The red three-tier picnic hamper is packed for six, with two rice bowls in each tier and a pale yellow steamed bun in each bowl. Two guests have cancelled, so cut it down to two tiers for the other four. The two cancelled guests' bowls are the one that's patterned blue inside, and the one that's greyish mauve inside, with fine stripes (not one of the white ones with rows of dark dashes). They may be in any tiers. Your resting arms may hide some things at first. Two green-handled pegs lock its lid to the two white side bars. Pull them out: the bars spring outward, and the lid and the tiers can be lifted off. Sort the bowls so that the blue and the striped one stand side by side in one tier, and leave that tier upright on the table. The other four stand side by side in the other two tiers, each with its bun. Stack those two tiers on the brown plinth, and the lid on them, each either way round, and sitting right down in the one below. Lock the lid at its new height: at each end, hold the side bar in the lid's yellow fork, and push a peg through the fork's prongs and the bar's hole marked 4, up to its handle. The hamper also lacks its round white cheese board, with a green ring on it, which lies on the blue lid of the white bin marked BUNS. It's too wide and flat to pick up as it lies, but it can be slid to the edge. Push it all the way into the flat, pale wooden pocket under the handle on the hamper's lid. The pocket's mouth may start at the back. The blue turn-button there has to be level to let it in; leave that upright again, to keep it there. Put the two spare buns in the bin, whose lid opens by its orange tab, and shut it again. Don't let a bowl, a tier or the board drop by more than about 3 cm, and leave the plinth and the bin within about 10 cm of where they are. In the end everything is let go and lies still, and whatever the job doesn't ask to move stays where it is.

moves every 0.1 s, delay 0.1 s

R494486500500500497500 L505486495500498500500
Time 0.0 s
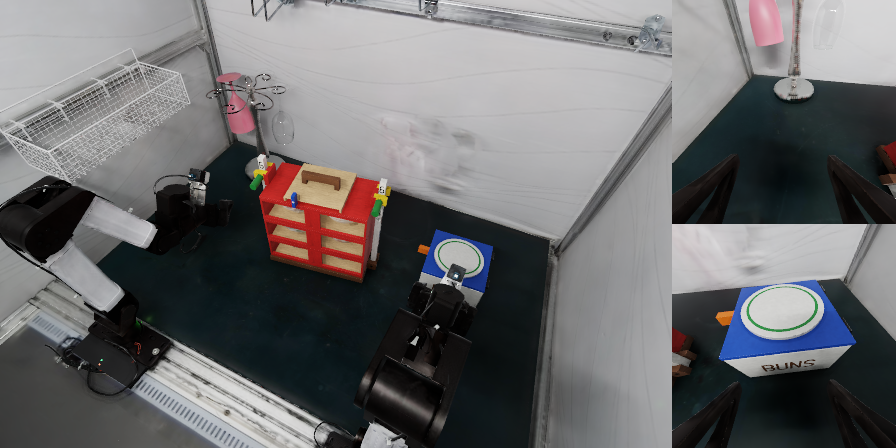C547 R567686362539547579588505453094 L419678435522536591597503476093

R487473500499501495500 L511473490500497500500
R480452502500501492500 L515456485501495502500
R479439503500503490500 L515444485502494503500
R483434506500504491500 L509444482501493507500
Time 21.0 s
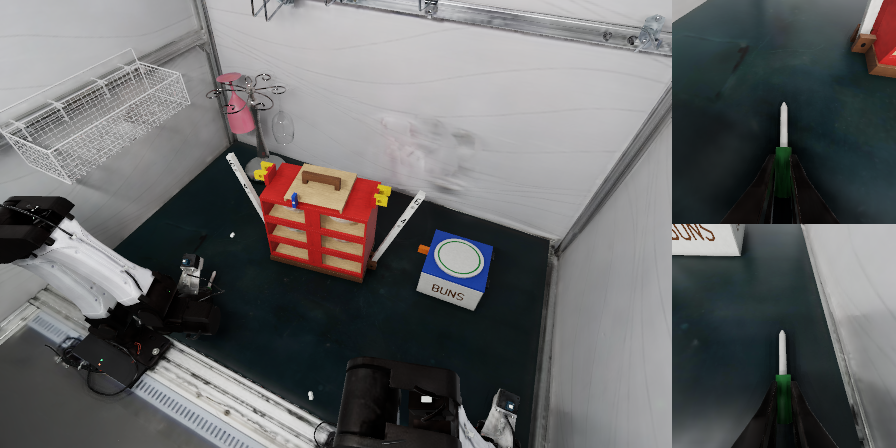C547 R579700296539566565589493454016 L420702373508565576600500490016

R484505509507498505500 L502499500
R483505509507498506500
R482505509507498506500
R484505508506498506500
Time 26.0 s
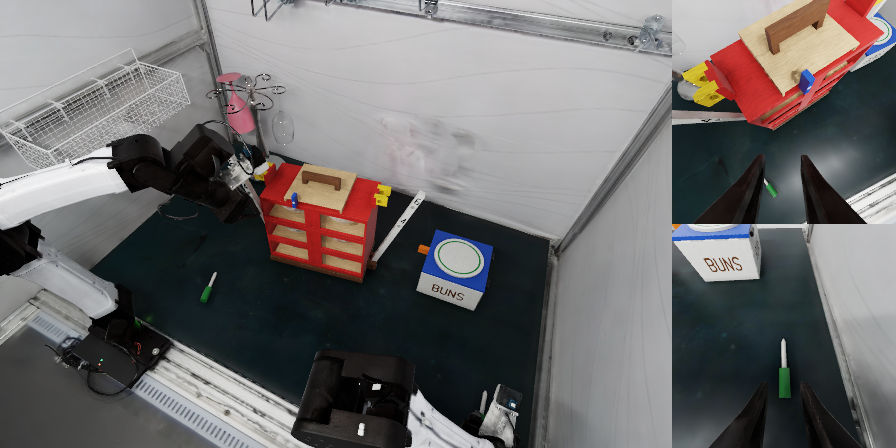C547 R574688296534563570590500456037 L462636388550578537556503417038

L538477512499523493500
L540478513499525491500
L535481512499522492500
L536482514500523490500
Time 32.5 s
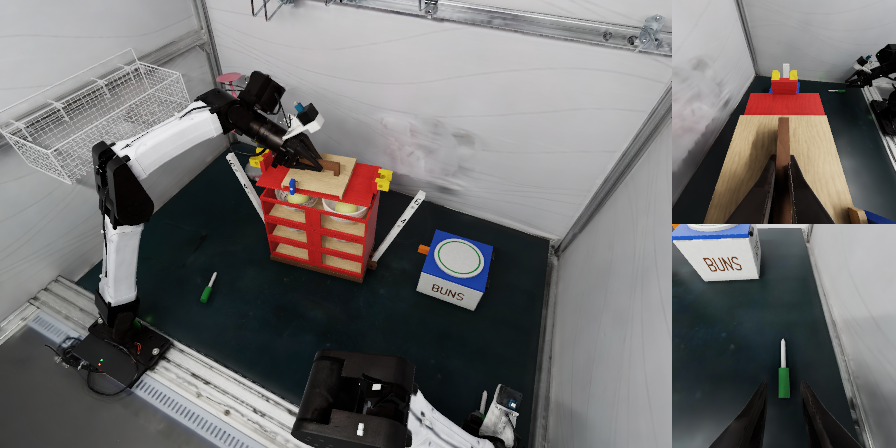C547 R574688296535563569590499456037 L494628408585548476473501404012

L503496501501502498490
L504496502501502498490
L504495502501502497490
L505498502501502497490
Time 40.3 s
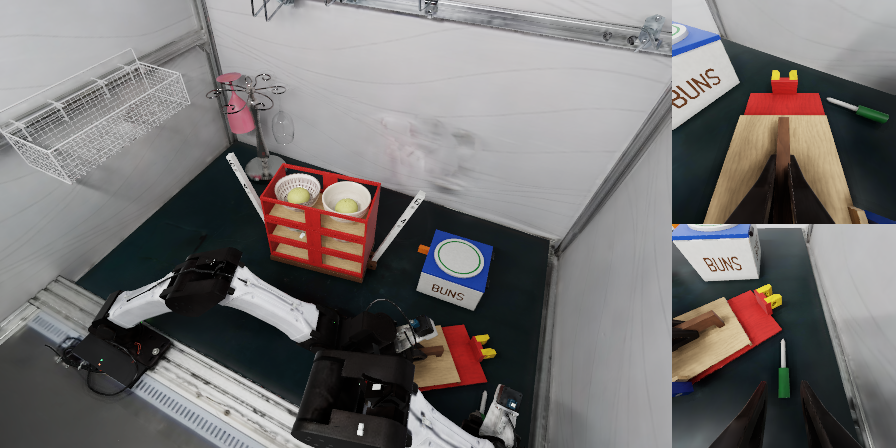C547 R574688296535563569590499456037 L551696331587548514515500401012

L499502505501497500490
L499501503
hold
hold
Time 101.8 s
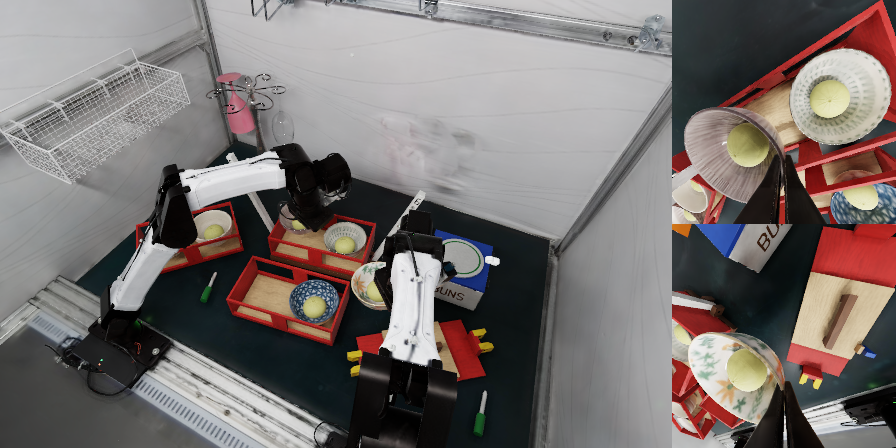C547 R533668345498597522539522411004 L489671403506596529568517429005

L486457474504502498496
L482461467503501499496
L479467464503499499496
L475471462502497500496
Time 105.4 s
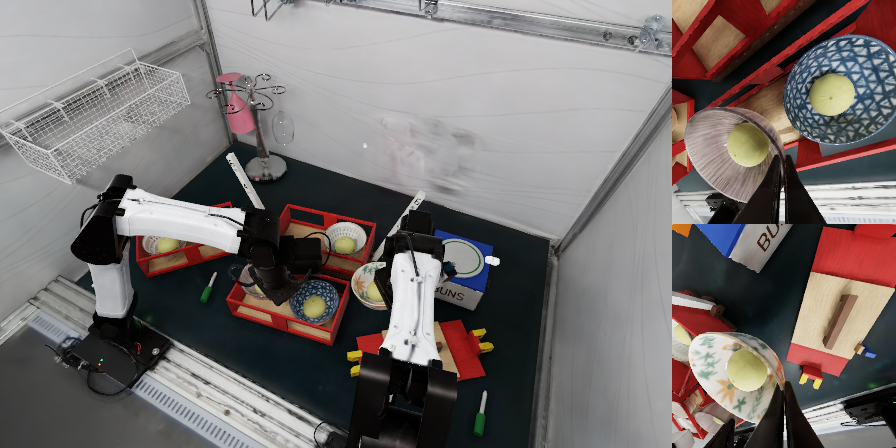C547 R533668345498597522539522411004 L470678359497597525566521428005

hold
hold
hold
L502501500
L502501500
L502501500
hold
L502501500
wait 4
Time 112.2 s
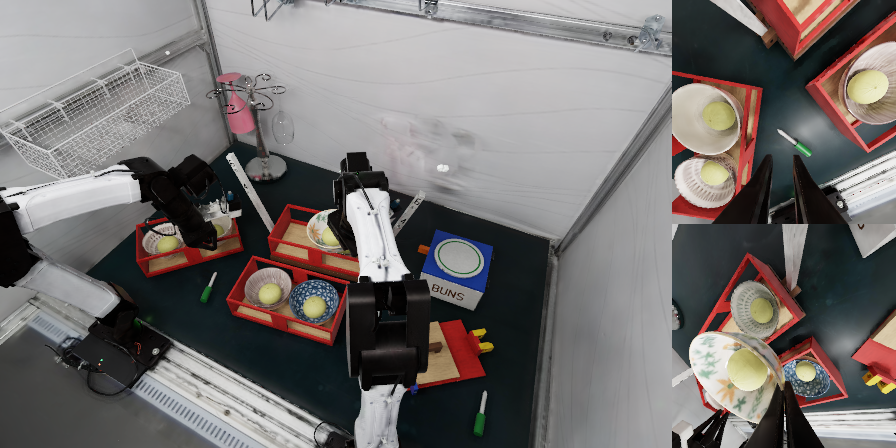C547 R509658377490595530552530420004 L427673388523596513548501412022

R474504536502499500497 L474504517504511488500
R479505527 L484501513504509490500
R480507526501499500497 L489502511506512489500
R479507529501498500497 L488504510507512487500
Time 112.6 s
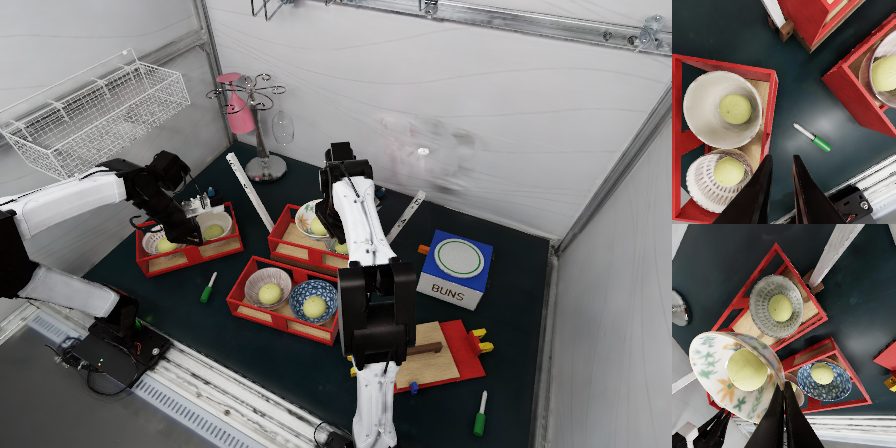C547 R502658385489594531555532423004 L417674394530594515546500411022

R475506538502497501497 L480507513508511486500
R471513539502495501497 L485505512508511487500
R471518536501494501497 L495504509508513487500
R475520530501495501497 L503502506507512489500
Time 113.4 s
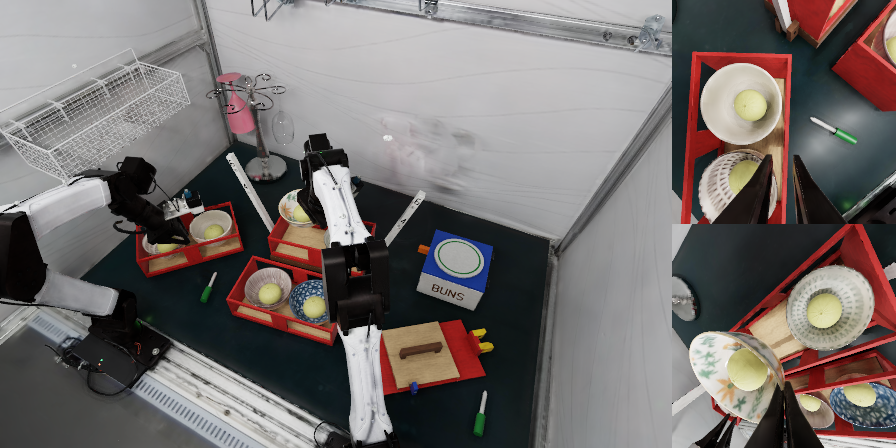C547 R492665401486594531559533427004 L407678398543588519538502408022

R492522509500498500497 L508500499500503495500
R492524508 L507500499500503495500
R493524507499498500497 L506500500500502496500
R493525506 L504500500
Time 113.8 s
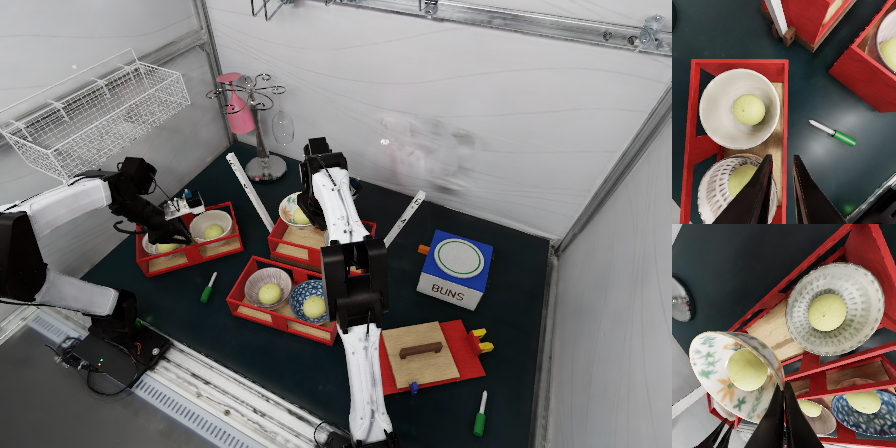C547 R491667402486594532560533427004 L409678398546587519536501407022

R493525505498498500497 L502500500
R493526505497498500497
R493525505497498500497
R493524505
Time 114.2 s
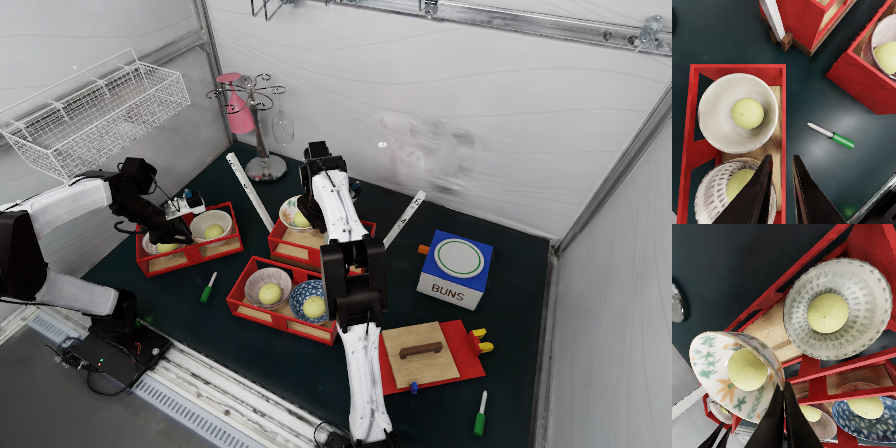C547 R491672402487595529560531426004 L409678398548586518536500407022

R494519505
R494515505
R494514505
R494514504
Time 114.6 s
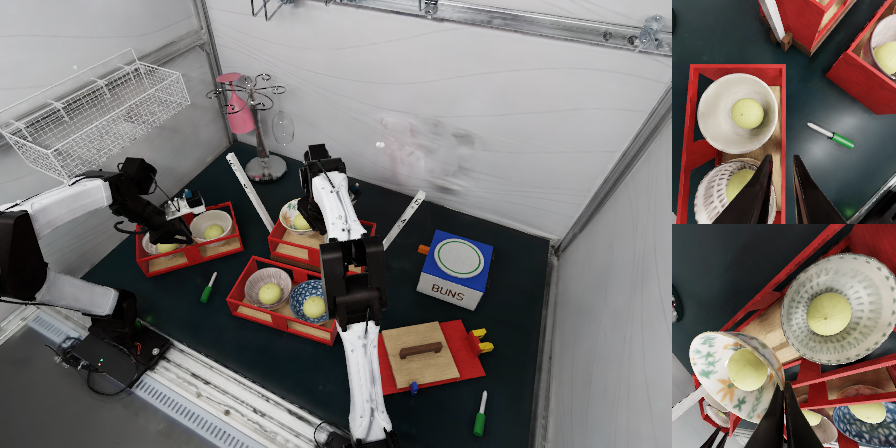C547 R491672403487595529560531426004 L409678398548586518536500407022

R494514503
R495514503
R496511501
R497506501
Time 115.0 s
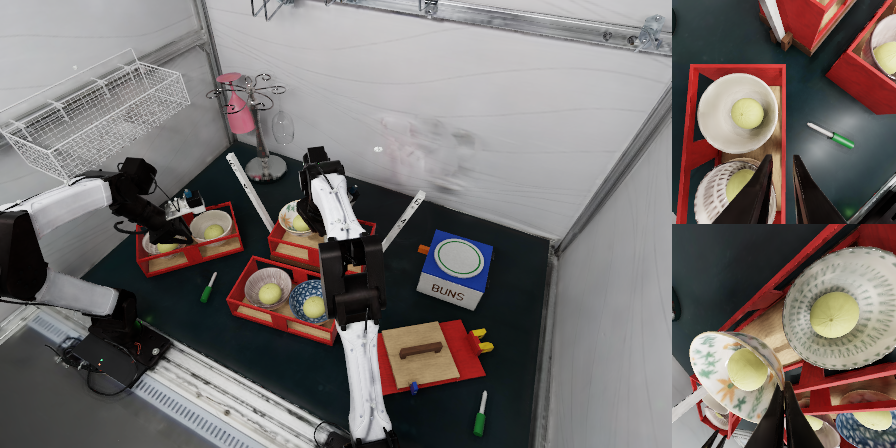C547 R490676403486595528561531427004 L409678398548586518536500407022

hold
R500497500
R500498500
R500498499
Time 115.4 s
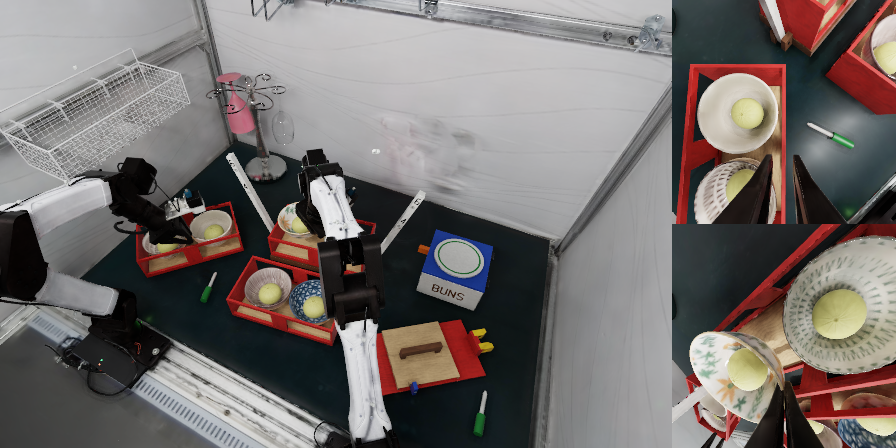C547 R490677403486595528561531427004 L409678398547586518536500407022

R501498499
R501498499
R501498499
hold
R500498499
R500498500
R500498500
R500498500
R500498500
R500498500
R501498500
R500498500
R500498500
R501504499
R501510499501500500497
R501516499
R501514500503500501497
R500505504506500501497
R500503502505500501497
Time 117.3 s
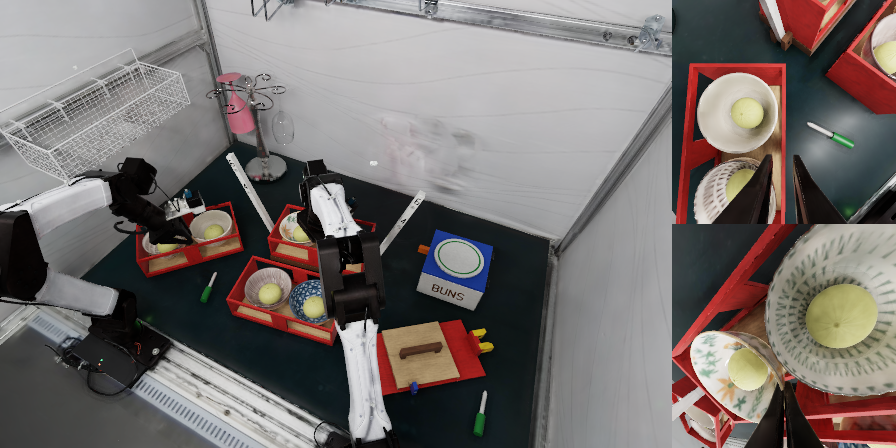C547 R490684403486595527561530427004 L409678398547586518536500407022

R500499501503500501497
R500499501
R500499501
R500501501
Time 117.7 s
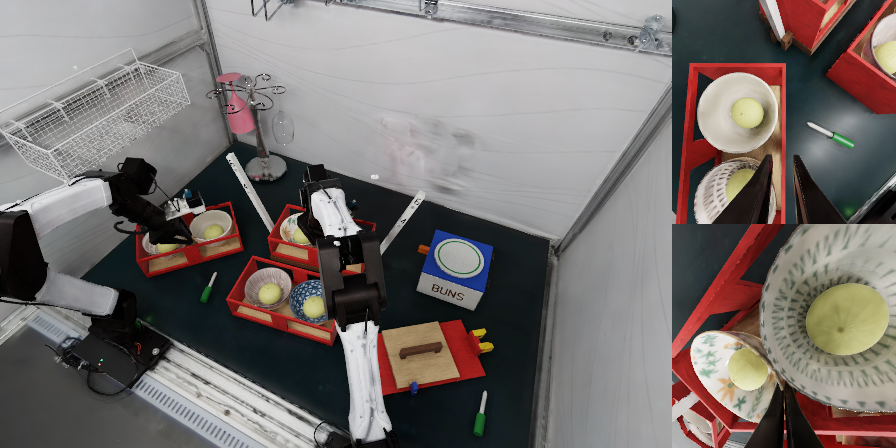C547 R490686403486595528561531427004 L409678398547586518536500407022

R500502501
R500502502
R500503503
R501502502
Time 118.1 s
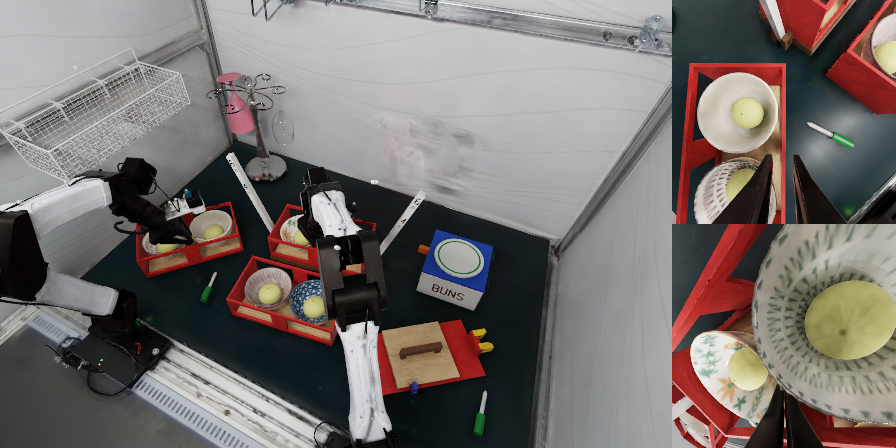C547 R490688403485595529561532427004 L409678398547586518536500407022

R501501501
hold
hold
hold
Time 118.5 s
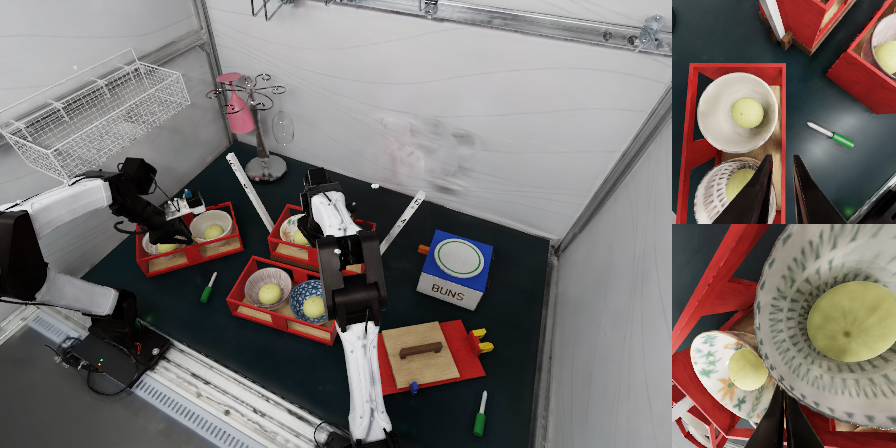C547 R490688403485594529561532427004 L409678398547586518536500407022

hold
hold
hold
hold
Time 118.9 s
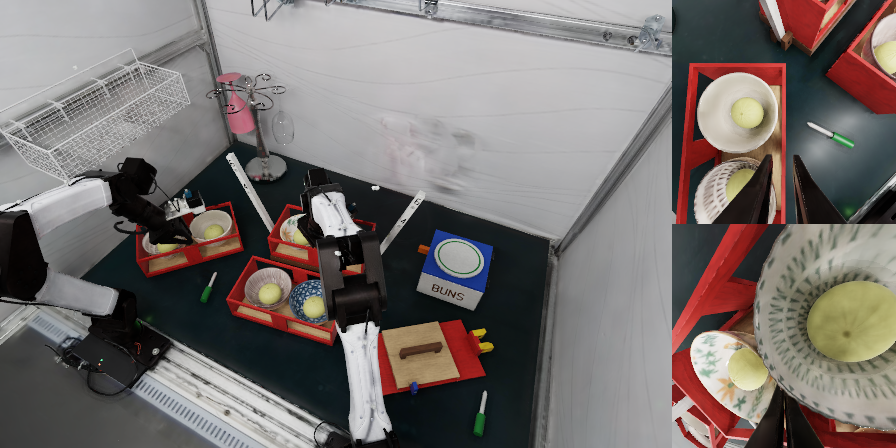C547 R490688403485594530561533427004 L409678398547586518536500407022

hold
R501501500500500500514 L501506500
R500501500500500500507 L501511500
L501516501
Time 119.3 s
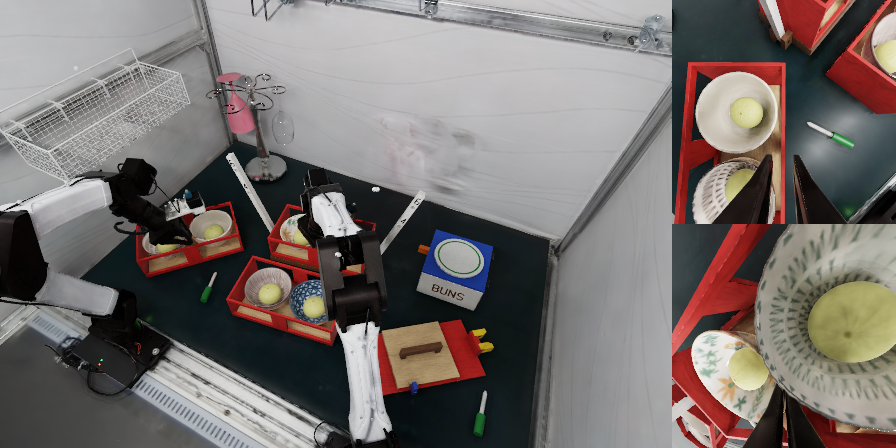C547 R489688404484594531560534428012 L409680397547587517536499407022

R501503496 L502516504
R501502497 L502516506
R501502497 L502517507
R502491497 L502517507
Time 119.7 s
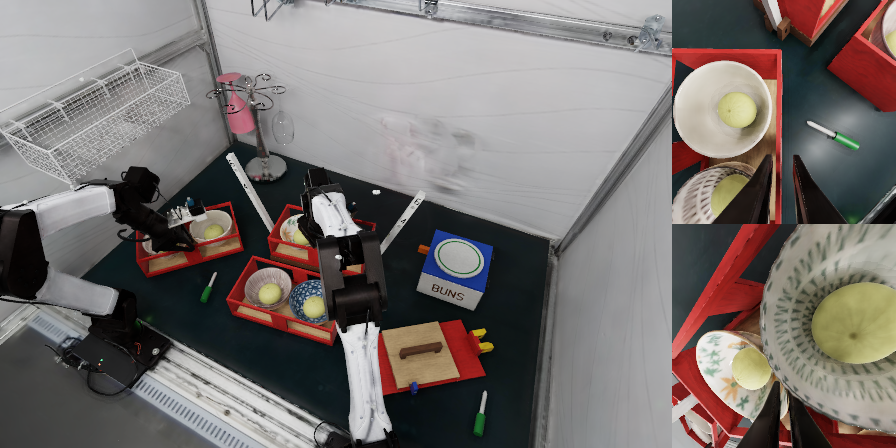C547 R489688404484594531560534428011 L409685396547587517536499407022

R503480497 L502517507
R503467497 L502515507
R501456498 L501514507
R504452495 L501509506
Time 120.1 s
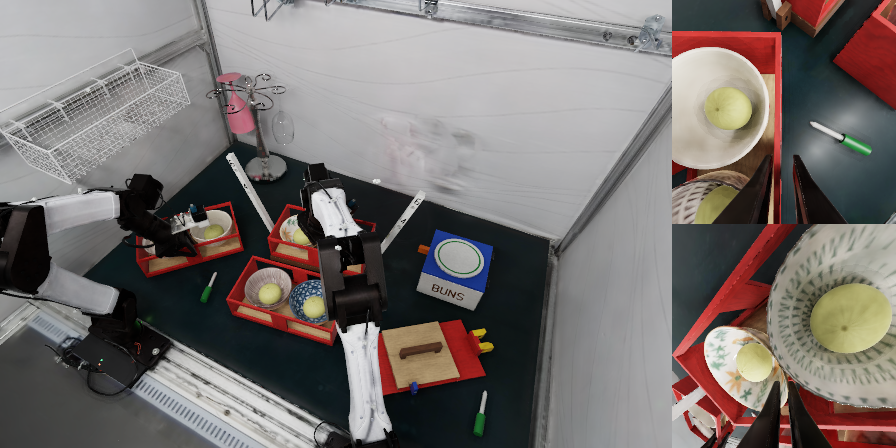C547 R489681404484594531561534428011 L409690397547587517536499407022

R508452489500500499500 L501505506
R509466485 L501502505
R514468482498500498500 L501501505
R517466482 L501502503
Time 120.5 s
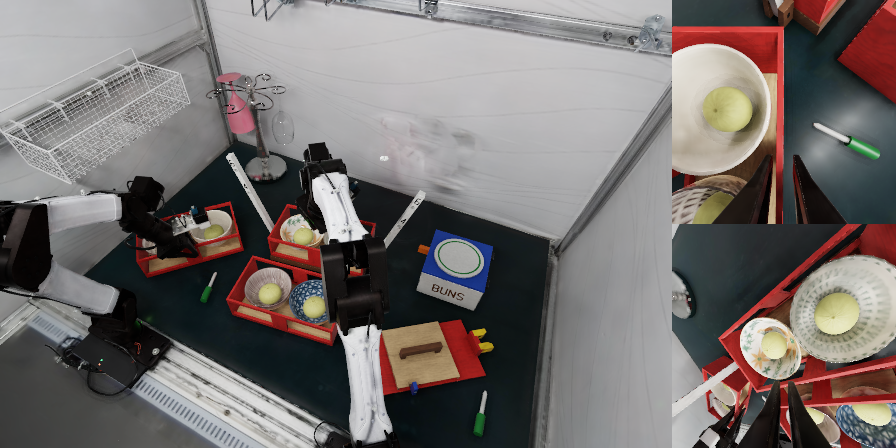C547 R491668402484593533561536429011 L409691397547586518536500407022

R520462481499500498500 L501502503
R516468486 L501501502
R518470482500497498500 L500501501500500501478
R522473479500495498500 L500500500500500501478
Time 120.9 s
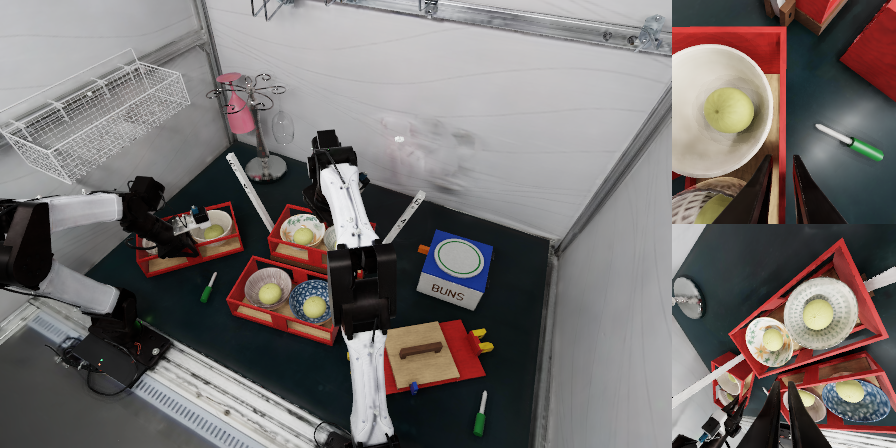C547 R496657399485593535561536430011 L409691398547586518536500407008

R527473475500493497500 L500500500499500500493
R521480480499495498500
R522484478498493497500
R523489476497490497500
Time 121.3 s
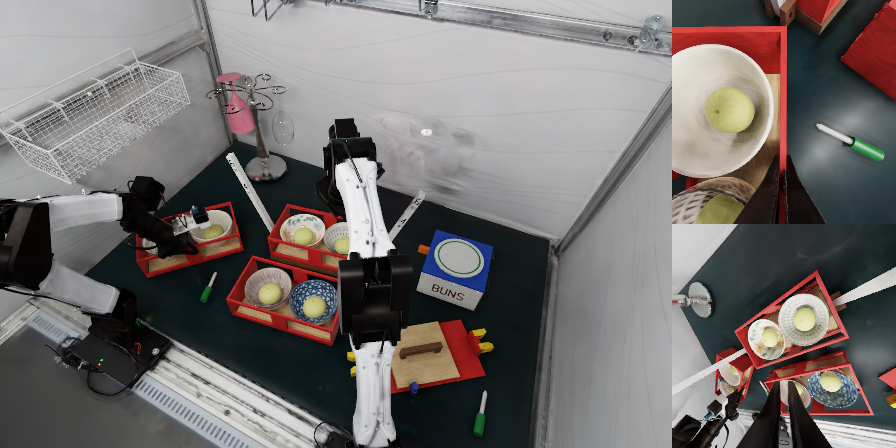C547 R505648393485592537566537434011 L409691398547586518536501407005

R528487473498488496500
R522489478498491497500
R523489476499490497500
R523493474499489497500
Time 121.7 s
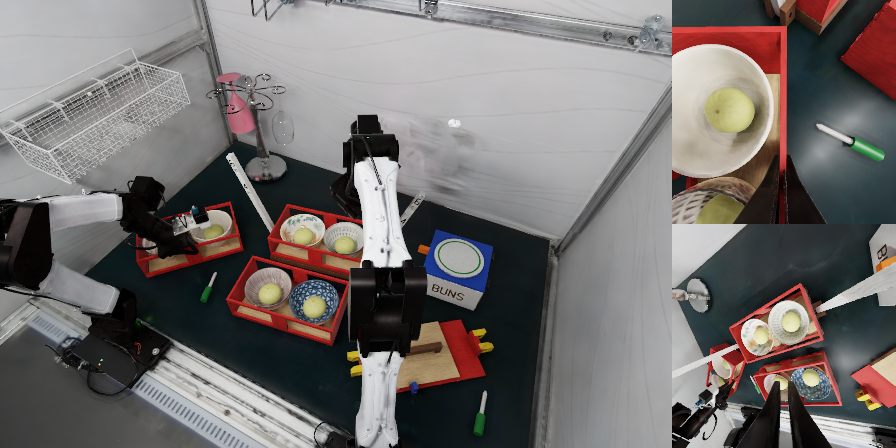C547 R513642388486591538571536439011 L409691398547586518536501407005

R526494469498487497500
R521495476498491498500
R521494476499490498505
R522498473499488498505
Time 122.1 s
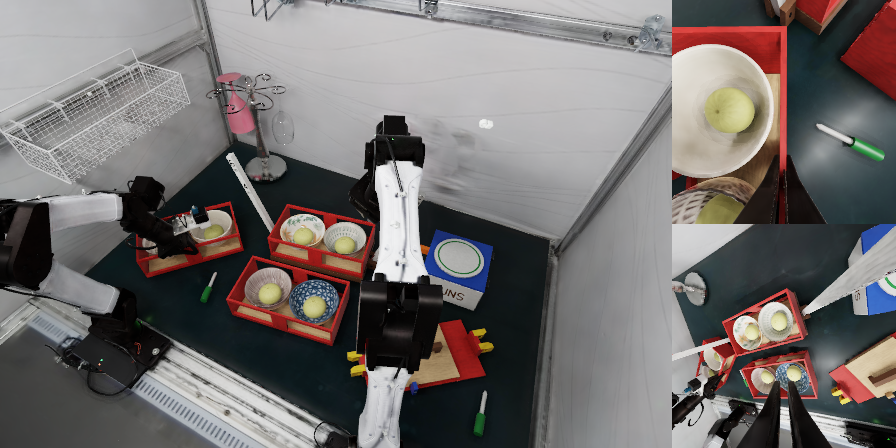C547 R522639380486591538577535446012 L409691398547586518536501407005

R525499468499487498500
R520499475499490499500
R518499475500490500500 L501494500
R518502473500489500500 L501487500
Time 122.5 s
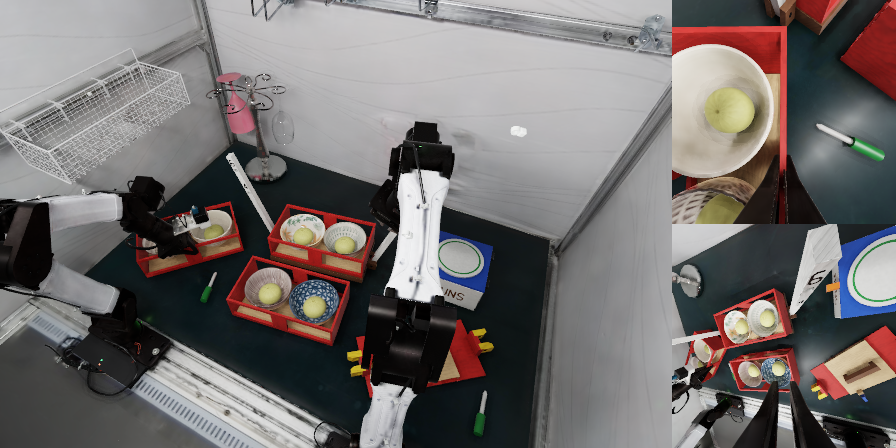C547 R530637372485591539582533453015 L409691398547586518536501407005

R521505467500488501500 L500482500
R517502475500491501500 L500481502
R514503475501491501507 L500478502
R514506473501491502507 L501475503
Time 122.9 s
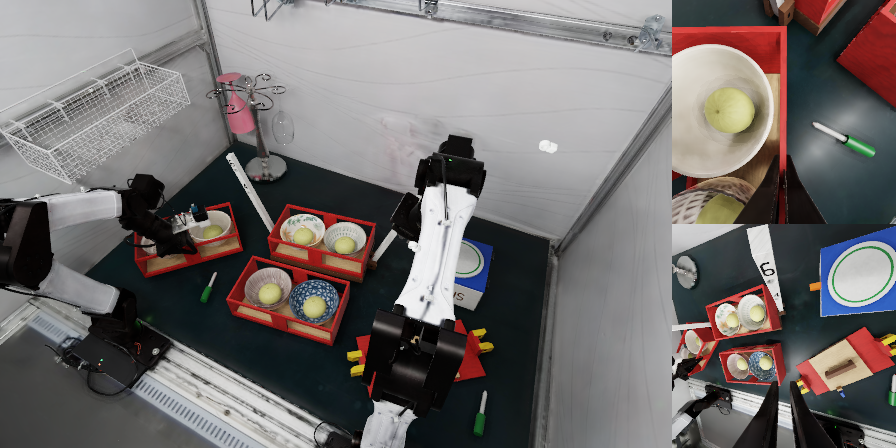C547 R538637363484591539585533459018 L409690397546587515536497407005

R518509467501491503500 L501470504504500500496
R515505476502494502500 L501472506505501500496
R511507476503494502500 L501473508507501499496
R510511474503494503500 L503473511508501498496
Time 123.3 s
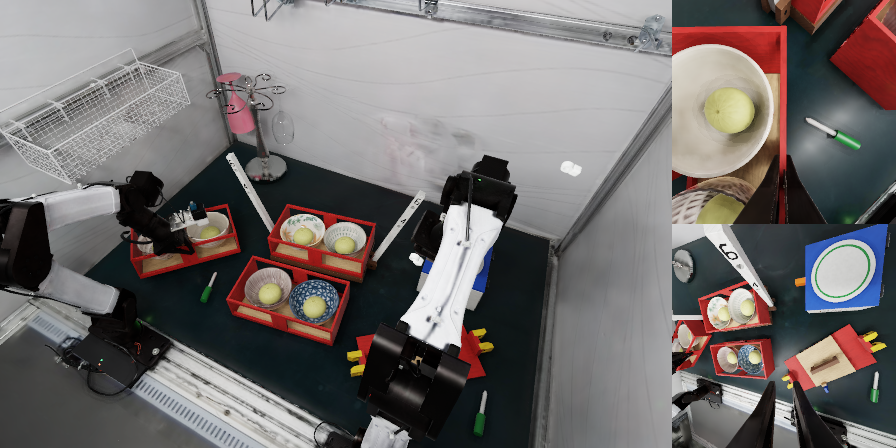C547 R545638354483590540587534463021 L408687395545589511538493408005

R516513469505495503500 L503473512509501498496
R514508479505496502500 L503473513510502498496
R511509481506496502507 L504474514511502498496
R510512480507496501507 L504475515511502498496
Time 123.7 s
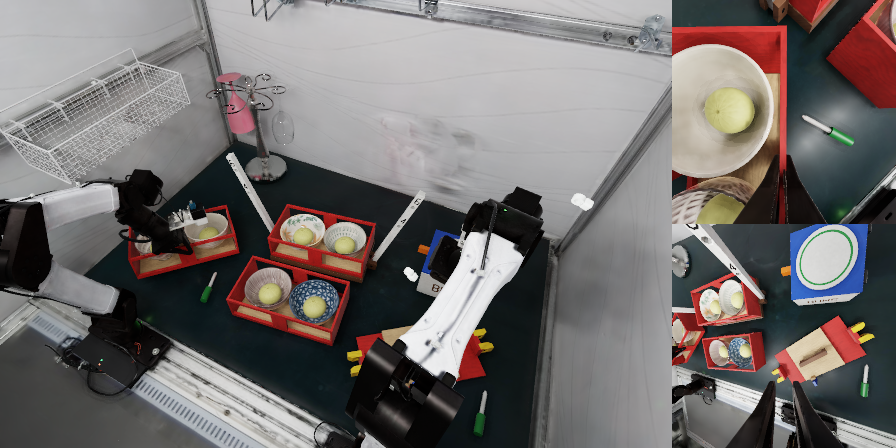C547 R551642344482588543587535464024 L408686394544589510538491408005

R514517472507498502500 L504476516512502497496
R511511480506498501500 L505476517512502497496
R509511483507498500505 L505476517512502497496
R508515481508498499505 L505478517512502497496
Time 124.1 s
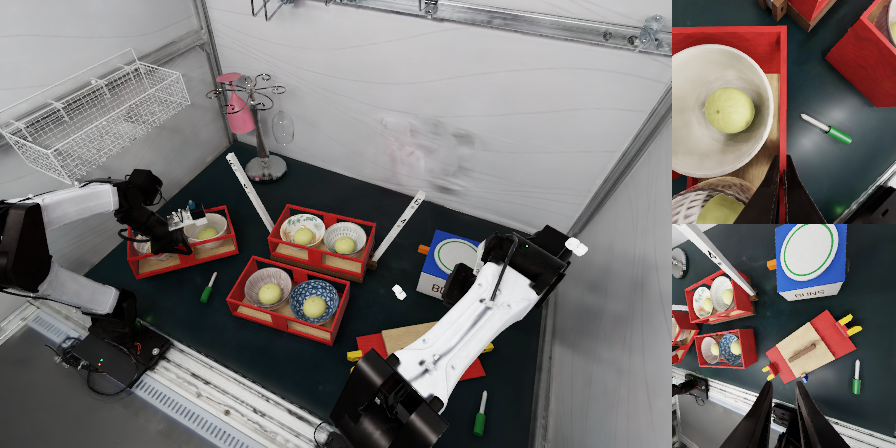C547 R556646334484586547586536464029 L408685394544589510538491408005

R511521473508500499500 L505482517511502497496
R509515481507500499500 L505489512508502498496
R508515484507499497500 L504496508505502498496
R508518483507499495500 L503498504503502498496
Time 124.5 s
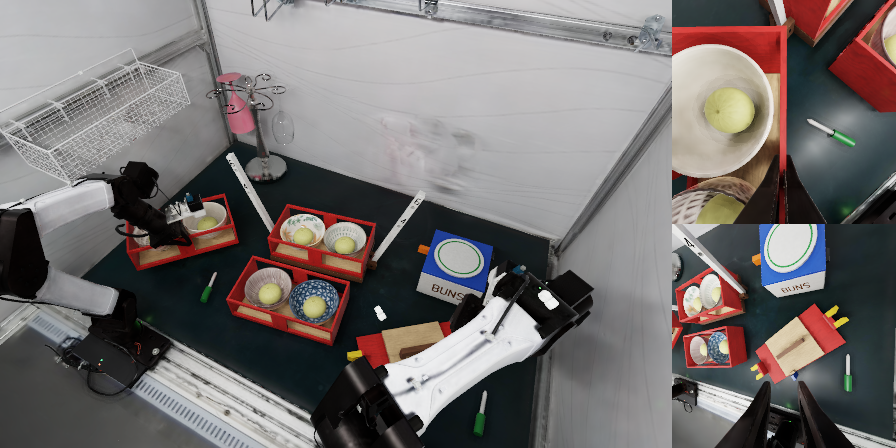C547 R560652325488585552586535462031 L408681397545588517538498407005

R510524475507501494500 L503499503
R508517483506500495500 L503499502
R508518484506499494500 L502499501
R508520483505499492500
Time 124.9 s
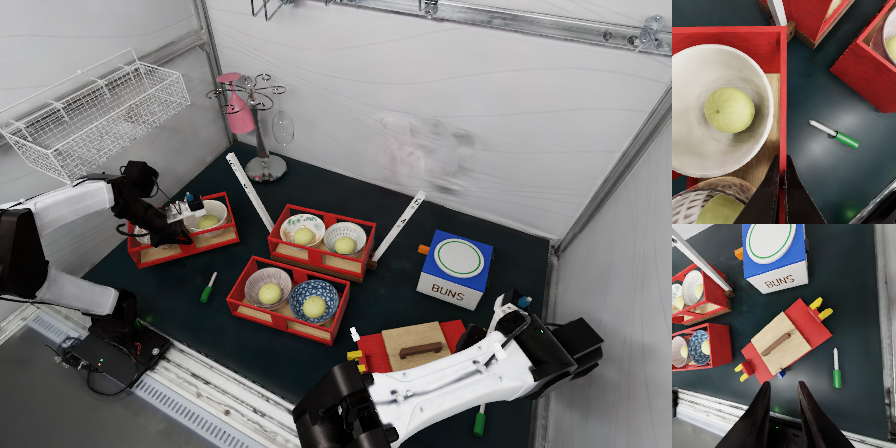C547 R563660315498583556587529460031 L409681398546587518537500407005

R508527476505501491500
R506519484504500492500
R508520486504499491505
R510523485504499489505
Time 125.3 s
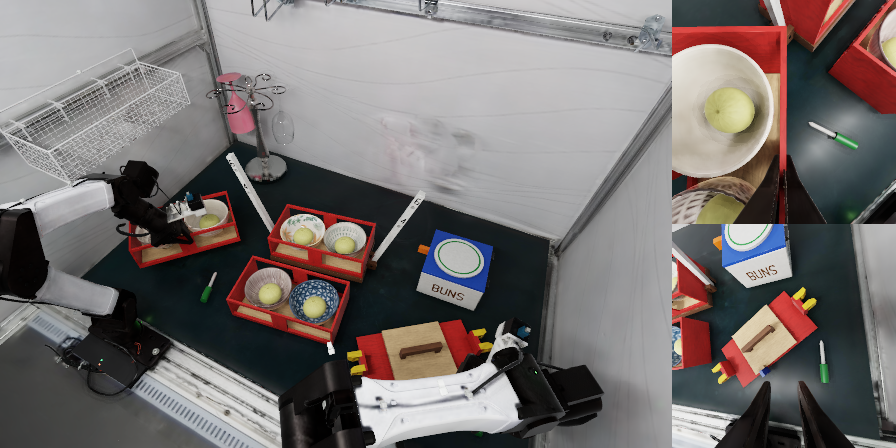C547 R565667308507582556588522457033 L409680398547587518536500407005

R510530479504500489500
R508522486503499491500
R511521488505498489500
R512522489506497487500
